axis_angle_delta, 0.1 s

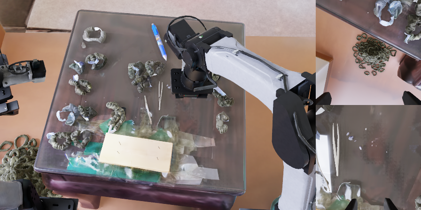R 317 -61 81, 9 8 -99, 10 -99 -8, 34. L 252 372 159, 13 0 -99, -91 -39 -12, 92. Camera -88 -7 843, 44 3 -90, 5 -100 0

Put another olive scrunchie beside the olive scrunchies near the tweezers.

right position: 2.2 4.7 0.6; rotation: 0.56 -0.53 -0.64 5.5; gripper: 3.4
left position: 0.0 0.0 0.0; gripper: 9.2
